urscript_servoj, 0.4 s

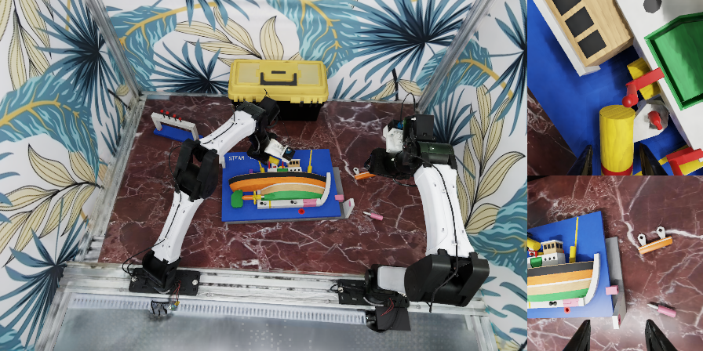R joints -3 73 76 -65 -13 4, 300 -280 224, 43 21 -88, -2 -97 -25, 43. L joints -30 139 125 -68 12 84, 424 22 48, 1 -25 -97, -91 41 -11, 38. Camera -179 10 979, 50 2 -87, 5 -100 1
servoj([-0.0570, 1.2810, 1.3208, -1.1370, -0.2323, 0.0727]) # right
rq_move(137) # right
servoj([-0.5232, 2.4249, 2.1863, -1.1790, 0.2068, 1.4631]) # left
rq_move(151) # left

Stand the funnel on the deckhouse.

rq_move(139) # right
servoj([-0.5192, 2.4244, 2.2056, -1.1934, 0.2199, 1.4632]) # left
rq_move(147) # left
